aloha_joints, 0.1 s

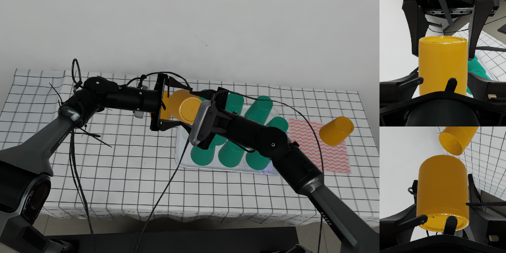R joints 31 77 -63 53 25 -102, 328 -19 298, 54 72 -42, -78 26 -57, 71. L joints -21 101 -77 -79 60 -39, 362 -4 258, 15 -93 -34, -79 10 -61, 85. Camera 5 10 838, 45 -5 -89, 4 -100 8
[-0.374, 1.766, -1.339, -1.375, 1.055, -0.672, 0.85, 0.540, 1.347, -1.101, 0.932, 0.440, -1.774, 0.71]

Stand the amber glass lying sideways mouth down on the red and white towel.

[-0.377, 1.761, -1.331, -1.380, 1.043, -0.672, 1.00, 0.543, 1.344, -1.098, 0.929, 0.438, -1.771, 0.30]
